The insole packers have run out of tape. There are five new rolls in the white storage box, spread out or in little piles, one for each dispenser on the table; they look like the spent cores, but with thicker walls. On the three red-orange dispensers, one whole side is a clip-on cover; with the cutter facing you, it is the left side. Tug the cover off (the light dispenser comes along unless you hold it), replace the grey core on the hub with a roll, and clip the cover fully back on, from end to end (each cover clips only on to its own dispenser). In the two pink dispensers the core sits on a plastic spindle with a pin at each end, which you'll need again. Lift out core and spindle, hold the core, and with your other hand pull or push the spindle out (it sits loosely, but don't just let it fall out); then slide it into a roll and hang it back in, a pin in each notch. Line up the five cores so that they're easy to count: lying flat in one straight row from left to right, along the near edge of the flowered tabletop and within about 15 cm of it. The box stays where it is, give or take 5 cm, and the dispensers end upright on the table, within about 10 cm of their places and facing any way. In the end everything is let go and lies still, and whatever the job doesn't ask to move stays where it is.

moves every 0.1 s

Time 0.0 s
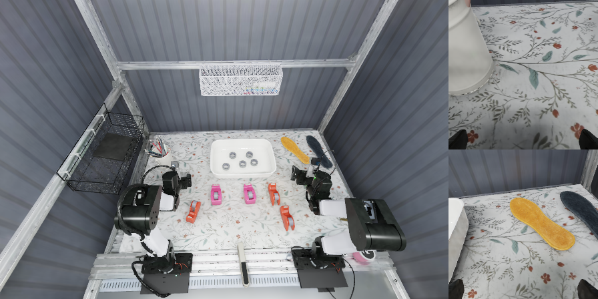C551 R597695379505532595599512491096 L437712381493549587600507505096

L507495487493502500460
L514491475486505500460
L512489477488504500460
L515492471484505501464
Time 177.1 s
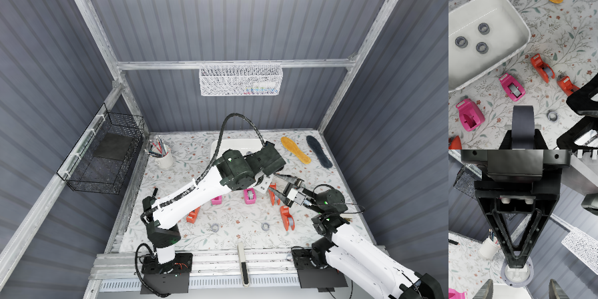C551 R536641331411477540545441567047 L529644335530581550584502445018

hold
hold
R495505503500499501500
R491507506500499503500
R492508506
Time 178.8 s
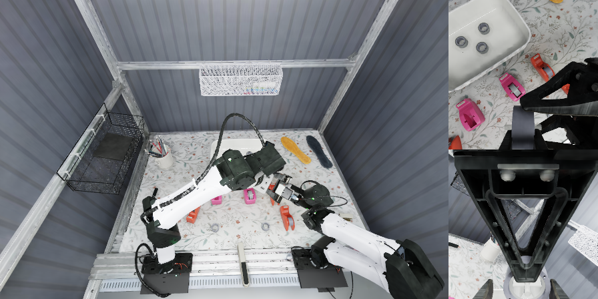C551 R528644336411477540546444569047 L528644335530581550584502445018

R500495502
R500495501
R500495501
R500497501
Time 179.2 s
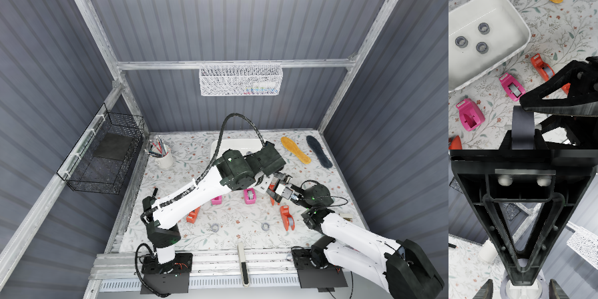C551 R528643337411476540546443568047 L528644335530581550584502445018

hold
hold
hold
R500500501500500500460
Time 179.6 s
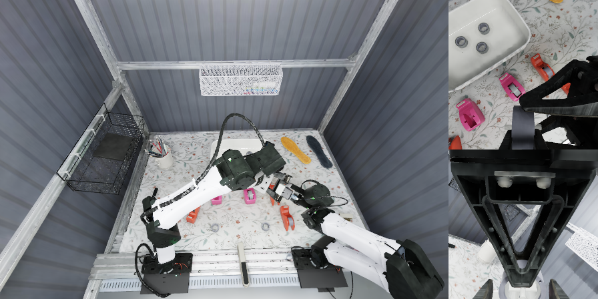C551 R528643337411476540546442567041 L528644335530581550584502445018

R500500501500500500460
R500500500500499500466
R500500500500499500466
R500500500500499500467
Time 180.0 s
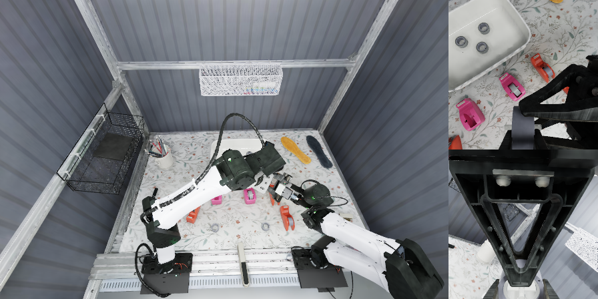C551 R528643337412476540546442567035 L528644335530581550584502445018

hold
hold
hold
hold
hold
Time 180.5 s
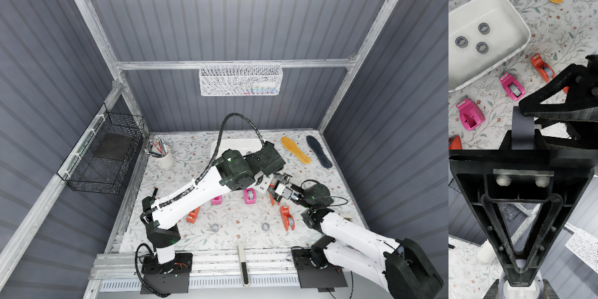C551 R528643337411476539546442567035 L528643335531581550584502445018

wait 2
L501501500500500500514
L501501500500500500513
L501501500500500500511
hold
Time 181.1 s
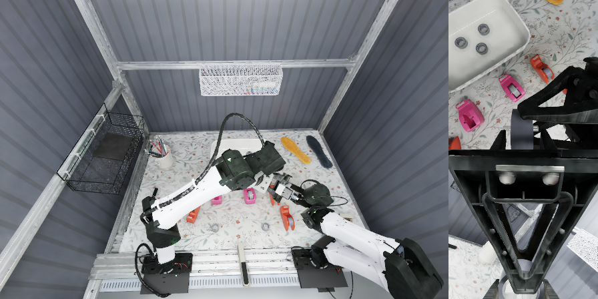C551 R528643336411476538545442568035 L529643335531581550584502445030

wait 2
L498498497
L497494495
L495491493
L493491491500502501500
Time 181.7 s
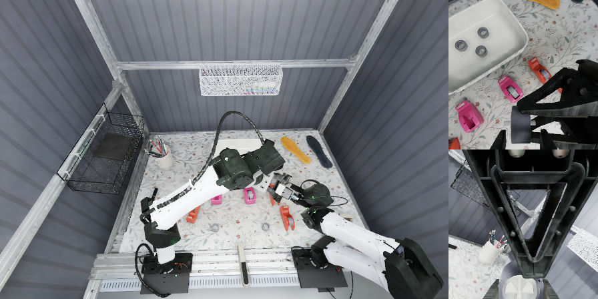C551 R528643336411476538545442568035 L528640334533580551583500445030

L490493490502508503500
L486491489505515503500
L483487488507521502500
L485484490509525501500
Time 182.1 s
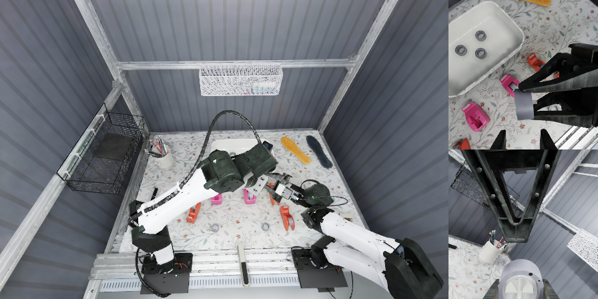C551 R528643336411476538545442568035 L524636330539578549575504434030

L490484492510526500500
L492487495510527501500
L493491496510527502500
L493491497510528501500
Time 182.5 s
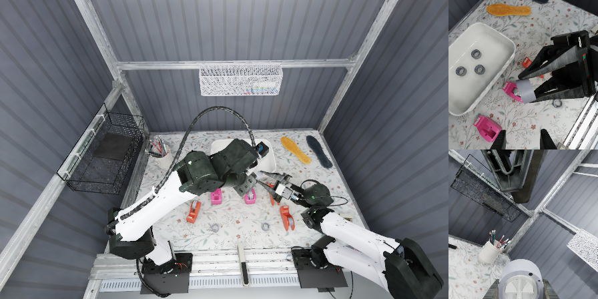C551 R528643336411476538545442568035 L519631328551573545558510419030

L491492498510528501500
L491492498511529500500
L491494499511530500500
L492497500510530500500
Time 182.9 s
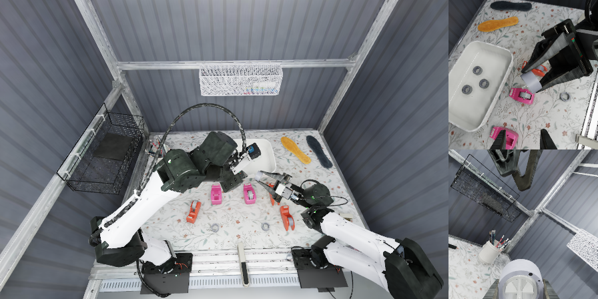C551 R528643336411476538545442568035 L513628329561569539537519409030

L495501503510531500500
L499504504510531500500
L503510505510532500500
L507513505510533499500
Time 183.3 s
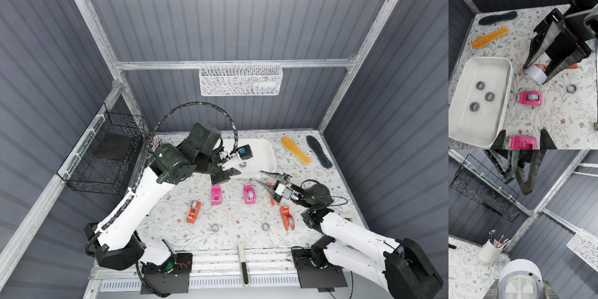C551 R528643336411476539545442568035 L509629333568567530514528405030

L510516506510533499500
L514518507510533498500
L517522509509532498500
L519524509508532499500
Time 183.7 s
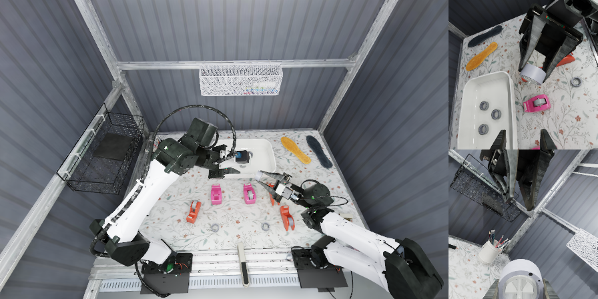C551 R528643336411476539545442568035 L511633337575564517488538408030

L520525508508531498500
L520524507508531498500
L519520506508529497500
L518516504507525497500
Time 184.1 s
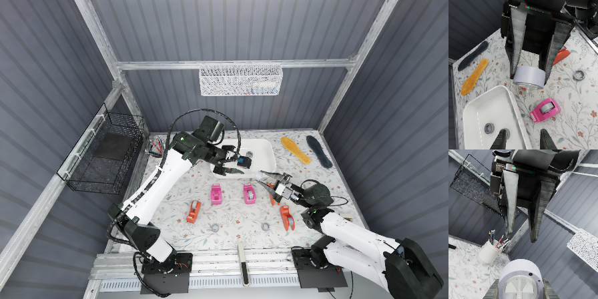C551 R528643336411476539545442568035 L516641341577564503465545418030

L515513501505521497500
L510510498503516497500
L509509497500512498500
L509509496498509498500
